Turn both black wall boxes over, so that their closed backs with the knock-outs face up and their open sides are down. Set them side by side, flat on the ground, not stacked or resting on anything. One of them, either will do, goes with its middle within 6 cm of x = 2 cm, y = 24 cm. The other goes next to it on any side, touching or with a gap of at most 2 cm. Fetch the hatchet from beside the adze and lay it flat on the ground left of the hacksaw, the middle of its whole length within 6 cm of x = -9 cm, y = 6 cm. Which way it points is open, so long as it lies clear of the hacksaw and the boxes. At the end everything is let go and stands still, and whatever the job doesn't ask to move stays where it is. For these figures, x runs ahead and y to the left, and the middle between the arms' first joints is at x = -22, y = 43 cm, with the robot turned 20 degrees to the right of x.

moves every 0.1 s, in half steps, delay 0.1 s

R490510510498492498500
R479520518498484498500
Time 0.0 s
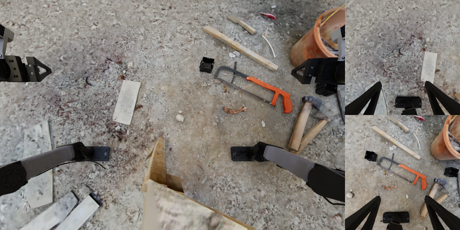C578 R609601310501587549600499500092 L385603308499588548600500502092

R455546543493464495500
R431566566490444492500
R415578588490430492500
R408582595492422491500
R405582598497418494500
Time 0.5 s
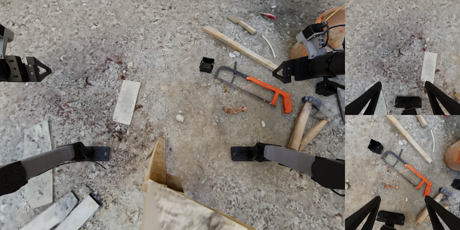C578 R599613319492592538596497527092 L385603308499588548600500502092

R401580597497416496500
R398580595500414498500
R394576596500414500500
R393566598505412503500
R393562598507412505500
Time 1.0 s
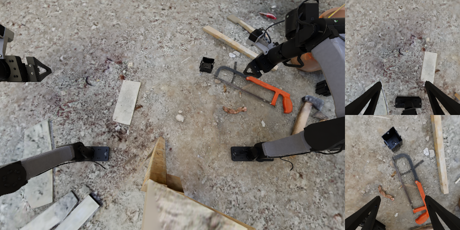C578 R582633336480596520571500570092 L385603308499588548600500502092

R392566592505412507500
R391574588502414508500
R397572577500430508500
R402572560495446507500
R426552527491466506500
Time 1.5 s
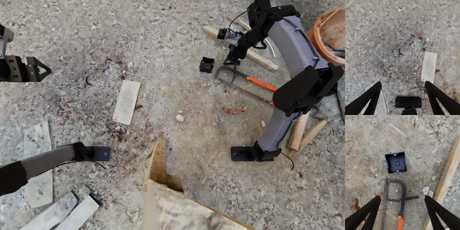C578 R563650359471595513531497595092 L385603308499588548600500502092

R444536507489480506500
R469516486489488504500
R482506481489492504500
R486504478489494504500
R486506478489494504500
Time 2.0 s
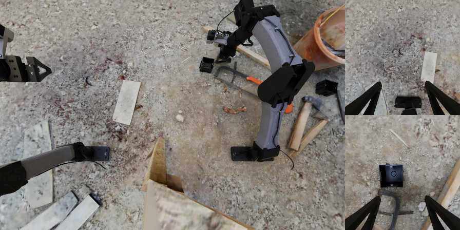C578 R556655365470595510521496598092 L385603308499588548600500502092

R485510476489494504500
R485510476489494504500
R488508480489496504500
R491506485493496503500
R494504491
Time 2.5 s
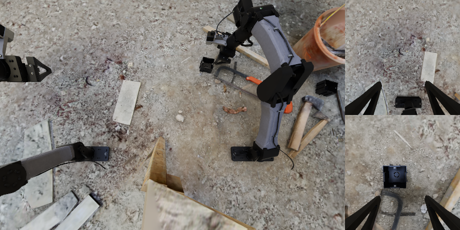C578 R554656363468595506520500598092 L385603308499588548600500502092

R499498496
hold
hold
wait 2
R491510494
R481522485
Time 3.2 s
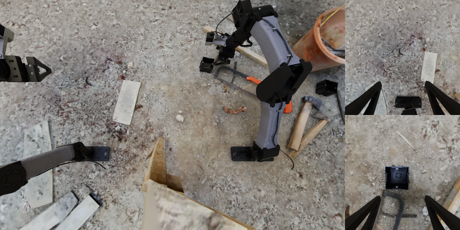C578 R554656362467594504519502598092 L385603308499588548600500502092

R466546484502504500500
R453546499511504502500
R455526521519506504500
R464510537523508506500
R478498545523510506500
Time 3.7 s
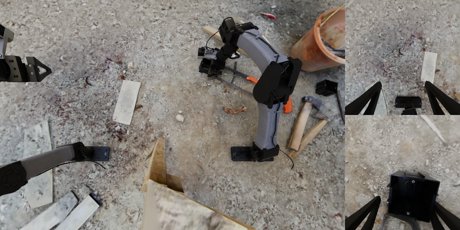C578 R548672354469595494516511598092 L385603308499588548600500502092

R486500541521510504500
R488498535517508503500
R489498529515508501500
R492494524513506502500
R496496521510506500500
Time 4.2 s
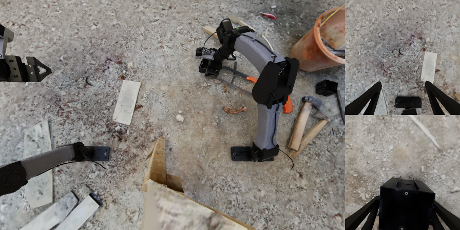C578 R545675356468595499517507598092 L385603308499588548600500502092

R498494519510506500500
R499492518510506500500
R499492518508506500500
R499490518508506500500
R499488516508506498500
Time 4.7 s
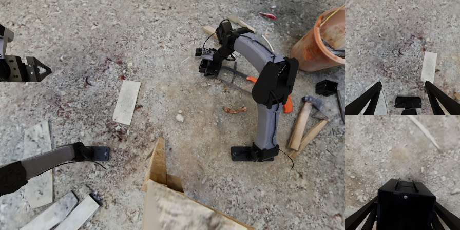C578 R545675357467594500518506598092 L385603308499588548600500502092

R501488514508504498500
R502490510506502499460
R501490506504502499460
R500490502502500500463
R500490500502500500473
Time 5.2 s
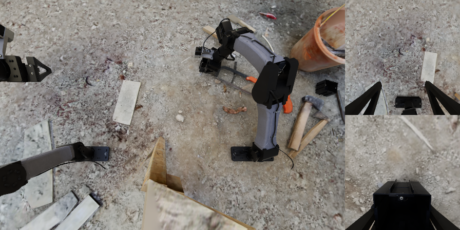C578 R545675359468595503520503598065 L385603308499588548600500502092

R500490500502500500473
R500490500502500500473
R502472500 L516502501506504497500
R506458499 L533504502511508496500
R513416493501504504490 L574504504528518488500
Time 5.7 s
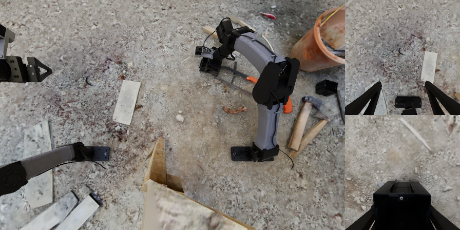C578 R545674359468595505520502598065 L386605308499588547600500502092

R520376490502510508490 L612492509550528482500
R516362477501530518490 L641480511564536473500
R507366464502550530490 L651470522571538466500
R503398453498564541490 L655466533570540460500
R495430462497570549490 L656466539567540457500
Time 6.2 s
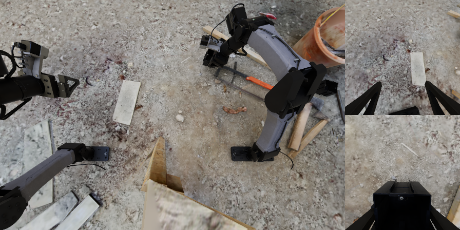C578 R546652353463592513533500594065 L408612305519576562597493479092

R484450479497570558490 L658460539564542453500
R475452488498570564490 L659452534564544451500
R470446492497566570490 L659442530563546449500
R466436492498562574490 L660436526563548447500
R462430491497556578490 L657430523561550445500
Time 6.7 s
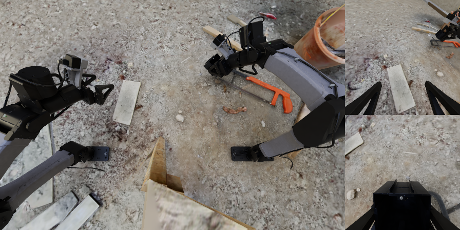C578 R546644340447580528567519572065 L437619308553552568584483448092

R457430488493552581490 L658430518556554444500
R456430484490546583490 L658432514553556445500
R453428480486538586490 L658430504553558445500
R453424477485530589490 L657426498553560445500
R454418474483526589490 L653424491553564445500
